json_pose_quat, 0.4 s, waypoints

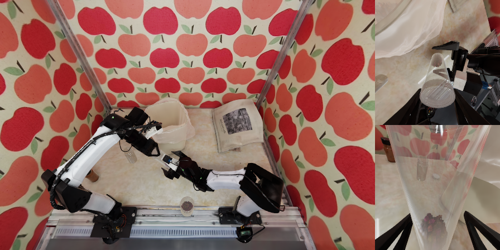R 228 52 130, 59 72 -37, 81 -49 32, 93. L 218 111 243, 2 -45 -89, -58 -73 36, 55. Camera -146 -42 877, 64 0 -77, 1 -100 1
{"right": {"position": [0.228, 0.052, 0.130], "rotation": [0.150, -0.674, -0.480, -0.542], "gripper": 0.093}, "left": {"position": [0.218, 0.111, 0.243], "rotation": [0.217, 0.927, -0.295, 0.077], "gripper": 0.055}}

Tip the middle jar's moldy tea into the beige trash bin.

{"right": {"position": [0.229, 0.054, 0.136], "rotation": [0.152, -0.669, -0.476, -0.550], "gripper": 0.094}, "left": {"position": [0.222, 0.109, 0.247], "rotation": [0.228, 0.925, -0.291, 0.086], "gripper": 0.043}}
